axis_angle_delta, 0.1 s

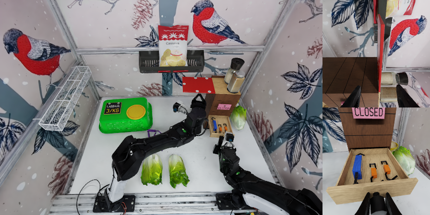R 281 -276 137, 95 -24 -18, -24 -97 1, 23. L 398 -126 332, 96 -26 0, 0 0 100, 51. Camera -130 67 884, 66 0 -75, -2 -100 -1

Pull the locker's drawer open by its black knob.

right position: -1.5 -0.7 -1.2; rotation: -0.45 0.76 -0.47 4.7; gripper: 4.0
left position: 0.0 0.0 0.0; gripper: 5.2
